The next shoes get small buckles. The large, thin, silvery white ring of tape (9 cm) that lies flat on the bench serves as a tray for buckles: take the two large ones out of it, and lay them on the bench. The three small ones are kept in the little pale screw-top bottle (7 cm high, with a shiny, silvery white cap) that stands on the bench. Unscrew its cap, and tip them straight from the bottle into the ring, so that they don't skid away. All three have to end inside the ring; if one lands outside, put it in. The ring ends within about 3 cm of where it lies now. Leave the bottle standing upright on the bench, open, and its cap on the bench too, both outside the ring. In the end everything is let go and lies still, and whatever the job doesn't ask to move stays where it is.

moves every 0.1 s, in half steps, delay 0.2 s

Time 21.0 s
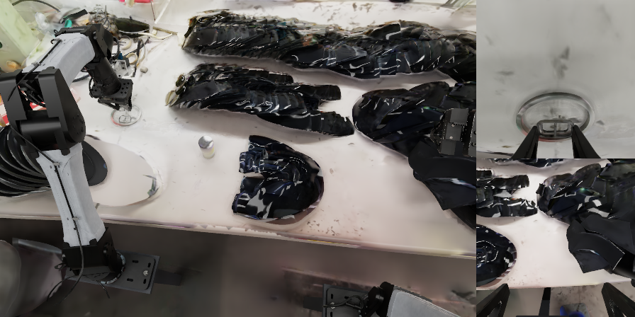C565 R589610305507589546599500486095 L406685371501600496599498485035

L500508500
L500508500
L500508500
L500508500
L500508500
L500506500
L500506500
L500506500
L500506500
L516508482
L532510466
L556508439
L575490431
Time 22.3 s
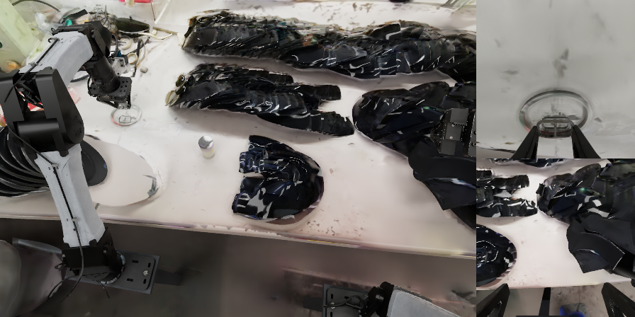C565 R589610305507589546599500486095 L407686370501600496599498485035

L580480439510500501490
L575482447514498500490
L547504471512496499490
L526524485508494499490
L510530501508494499490
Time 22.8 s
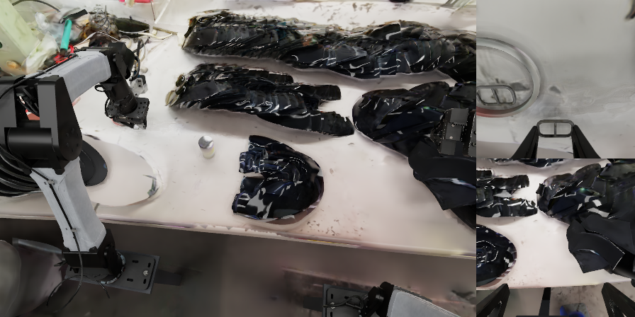C565 R589610305507589546599500486095 L420688355501600494599498483035

L504530504506496499490
L502520502
L502512502
L502510496500498500515
L503510492498498500515
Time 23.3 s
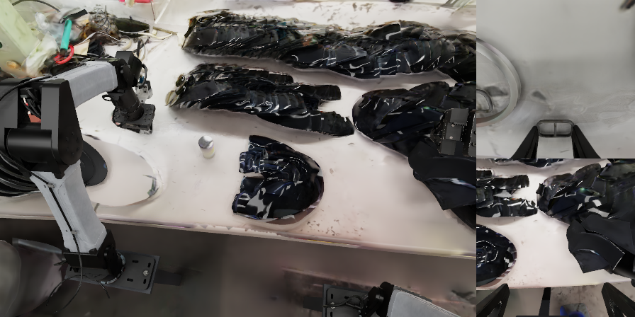C565 R589610305507589546599500486095 L422692355501600498599499484035

L503510490496498500514
L501508490
L499508490
L499508490
L501488490
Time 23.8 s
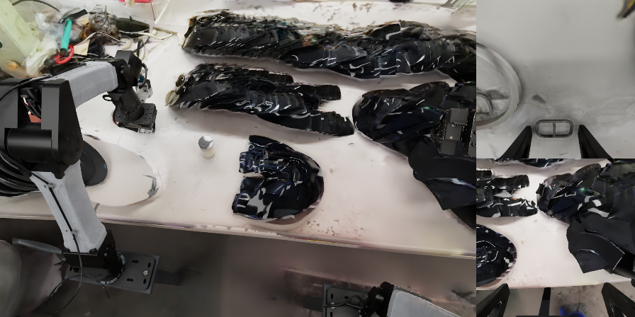C565 R589610305507589546599500486095 L423692355501600499599499485048

L501466490
L491452495
L483436506
L460436535
L436446553506502499500
L412470560
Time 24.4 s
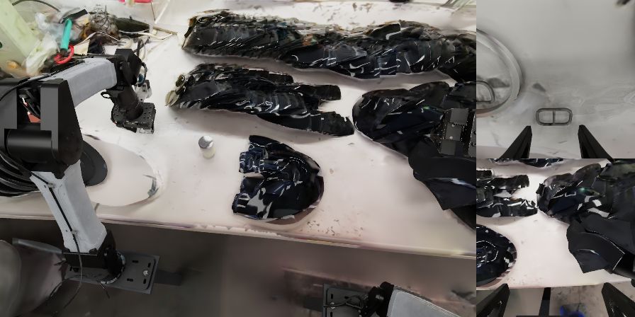C565 R589610305507589546599500486095 L423690353501600495599498486049

L406496559496506500500
L432516540494510499500
L457524525496510498500
L483518508498510500500
L493512509500508500500
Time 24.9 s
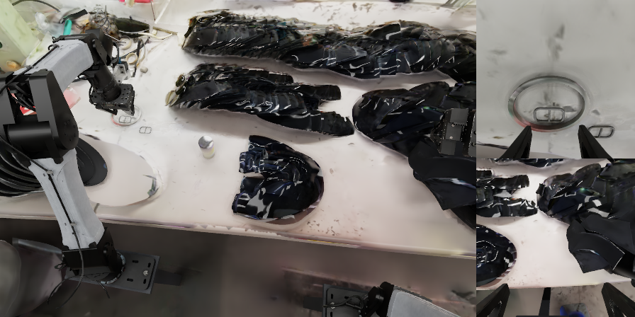C565 R589610305507589546599500486095 L408685366501600499599499488049

L493504511502506500500
L493500511
L493500511
L495498511
L495498511
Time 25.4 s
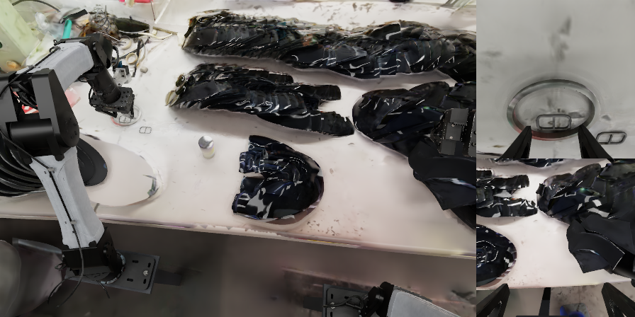C565 R589610305507589546599500486095 L406689366501600496599498485049

L495498511
L495496511
L495494511
L495494509
L496496504
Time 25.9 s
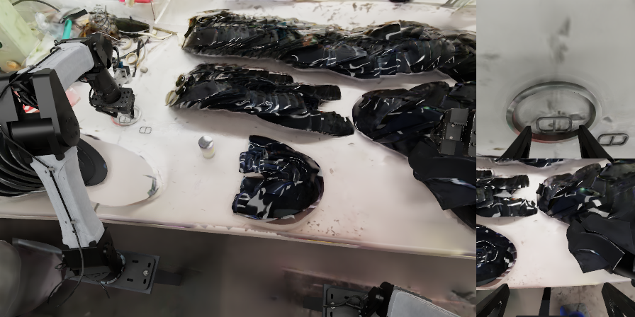C565 R589610305507589546599500486095 L406689366501600496599498484049

hold
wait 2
L502506500
L502512500
L502518500
L502522498
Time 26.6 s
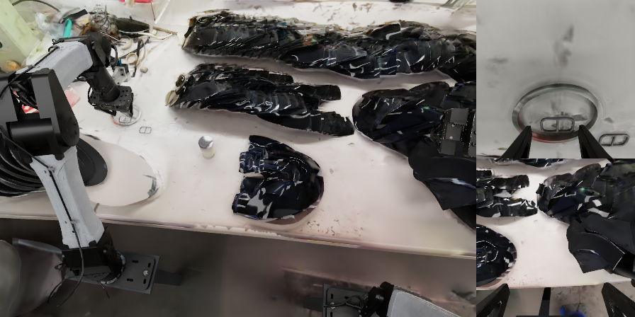C565 R589610305507589546599500486095 L405689367501600497599498484049

L503526494
L503528490
L503524488
L503520488
L503514490
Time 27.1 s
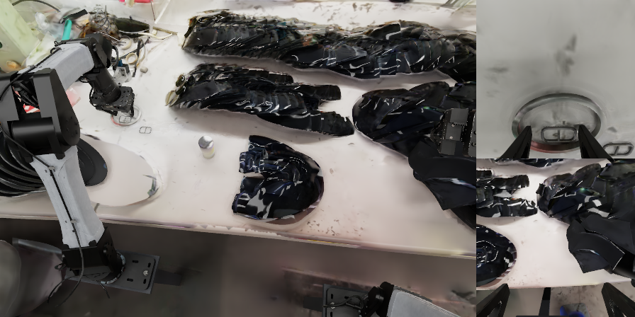C565 R589610305507589546599500486095 L405691369501600499599499484049

L505514487
L505512487
L503512488
L503510490
L503510490
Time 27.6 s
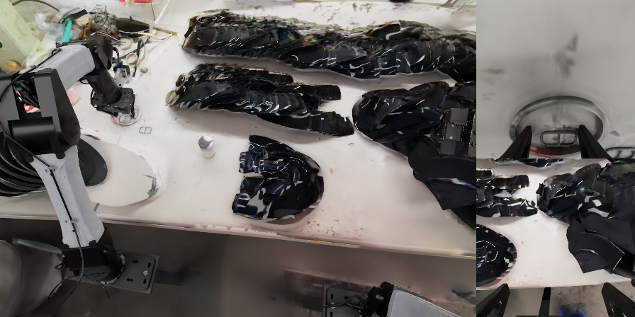C565 R589610305507589546599500486095 L405692368501600499599499484049

L503510490
L503510490
L503510490
L503510490
L503510490
L503510490
L503510490
L503510490
L503508490
L503506490
L503506490
L503506490
L503506490
L503506490
L503506490
L503506490
L503506490
L503506490
L503506490
L503506490
L503506490
L503506490
L503506490
L503506490496500500460
L503506490496500500460
L505506489496500498465
L505506489496500498465
L505506489496500498465
L505490489
